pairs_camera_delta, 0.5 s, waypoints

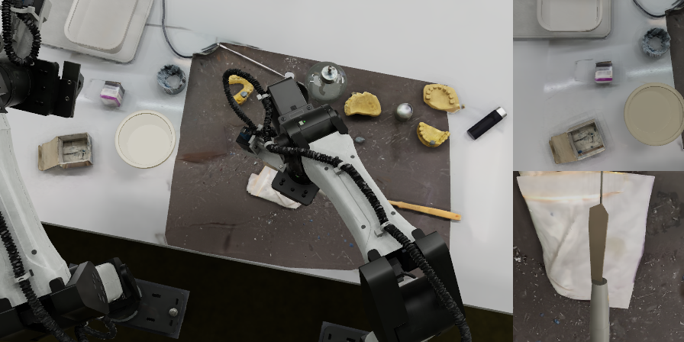R 75 16 1049, 2 26 97, 48 -85 22, 7. L -283 -128 847, 11 -23 97, 97 23 -6, 94. Camera 1101, 0 -24 -97

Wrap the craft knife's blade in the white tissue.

R: position x=+5 y=+1 z=-18 rotation rx=+0.2 ry=-3.0 rz=-7.8 grip=-5 | L: position x=+0 y=+0 z=+0 rotation rx=-0.1 ry=+0.1 rz=+0.0
